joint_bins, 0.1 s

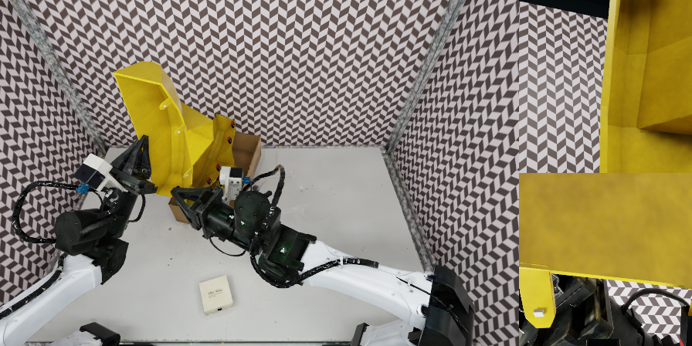R joints 61 79 64 18 2 89, 229 103 390, 50 86 4, 2 3 -100, 13. L joints -22 62 37 66 7 2, 296 166 471, 65 -39 65, -45 -89 -9, 3. Camera -117 -60 870, 64 1 -77, 0 -100 0

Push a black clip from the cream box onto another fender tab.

129 128 129 127 129 128 0 128 128 128 128 128 128 0
